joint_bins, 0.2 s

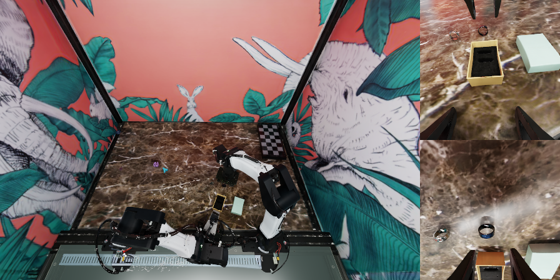R joints 32 100 69 -60 -1 50, 255 -142 54, -4 1 -100, -32 -95 0, 37. L joints -99 117 57 -10 -61 -63, 90 -79 19, 83 -29 -47, -37 -93 -7, 70. Camera -132 -54 874, 64 0 -77, 1 -100 1

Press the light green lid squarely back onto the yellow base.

128 113 114 129 129 127 102 127 128 130 123 127 124 184
